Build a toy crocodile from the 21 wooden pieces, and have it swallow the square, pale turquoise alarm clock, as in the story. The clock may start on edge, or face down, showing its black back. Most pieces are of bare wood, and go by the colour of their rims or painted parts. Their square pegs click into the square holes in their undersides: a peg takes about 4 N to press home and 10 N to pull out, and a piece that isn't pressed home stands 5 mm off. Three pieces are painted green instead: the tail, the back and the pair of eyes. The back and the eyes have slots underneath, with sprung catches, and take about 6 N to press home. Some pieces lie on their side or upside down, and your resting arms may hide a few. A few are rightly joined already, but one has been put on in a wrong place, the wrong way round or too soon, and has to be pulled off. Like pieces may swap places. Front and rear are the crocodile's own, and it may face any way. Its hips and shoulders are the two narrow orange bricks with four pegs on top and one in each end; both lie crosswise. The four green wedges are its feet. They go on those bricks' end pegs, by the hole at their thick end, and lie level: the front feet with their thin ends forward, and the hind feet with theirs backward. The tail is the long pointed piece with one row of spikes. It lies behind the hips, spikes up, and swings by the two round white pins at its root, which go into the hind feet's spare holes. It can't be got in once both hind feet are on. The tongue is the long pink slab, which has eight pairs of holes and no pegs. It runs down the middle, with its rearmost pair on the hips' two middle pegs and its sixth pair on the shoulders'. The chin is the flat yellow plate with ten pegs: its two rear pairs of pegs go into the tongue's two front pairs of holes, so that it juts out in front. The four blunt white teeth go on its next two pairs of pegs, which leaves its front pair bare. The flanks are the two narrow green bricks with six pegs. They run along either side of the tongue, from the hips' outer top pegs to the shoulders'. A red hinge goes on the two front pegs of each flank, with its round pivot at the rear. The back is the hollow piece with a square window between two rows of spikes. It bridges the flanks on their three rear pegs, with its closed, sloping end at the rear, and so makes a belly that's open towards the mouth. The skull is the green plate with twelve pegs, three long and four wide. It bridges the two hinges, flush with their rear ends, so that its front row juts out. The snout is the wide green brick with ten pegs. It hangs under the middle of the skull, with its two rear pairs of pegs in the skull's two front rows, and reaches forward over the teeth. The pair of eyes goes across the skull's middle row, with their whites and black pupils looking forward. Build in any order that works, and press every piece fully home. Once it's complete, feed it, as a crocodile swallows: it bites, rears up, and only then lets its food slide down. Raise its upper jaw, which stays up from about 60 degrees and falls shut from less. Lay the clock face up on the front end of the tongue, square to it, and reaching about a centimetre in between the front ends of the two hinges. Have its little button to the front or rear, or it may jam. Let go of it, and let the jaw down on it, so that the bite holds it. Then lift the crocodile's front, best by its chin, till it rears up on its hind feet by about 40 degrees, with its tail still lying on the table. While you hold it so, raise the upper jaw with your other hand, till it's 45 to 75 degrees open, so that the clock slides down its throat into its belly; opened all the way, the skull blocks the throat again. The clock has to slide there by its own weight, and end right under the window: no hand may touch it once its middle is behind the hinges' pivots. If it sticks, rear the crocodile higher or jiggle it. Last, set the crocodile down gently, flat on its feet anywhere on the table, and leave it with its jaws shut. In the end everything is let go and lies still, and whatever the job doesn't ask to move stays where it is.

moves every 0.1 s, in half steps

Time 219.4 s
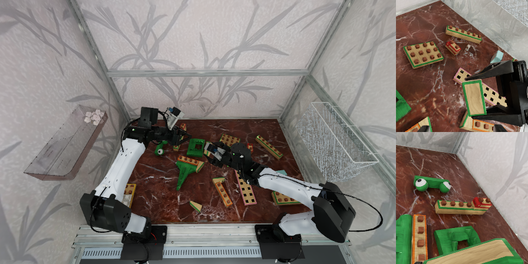C550 R508662359428532562547457577063 L487639364583547530550460423047

R480654431414508465490 L490486483
R483654428415512459490 L498492483
R487652427418514455490 L500492484
R489646427425518451490 L500490484
R491642426430518448490 L499490485
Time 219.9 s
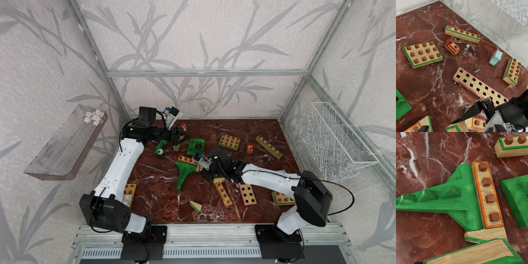C550 R498688348442571539545487589063 L487639364584546529549459423047

R488634431439518448490 L499490487
R486626437444518449490 L500490490
R485606451458514459490 L499492494
R486590464471508468490 L500496498
R500564475485504478490 L500500500
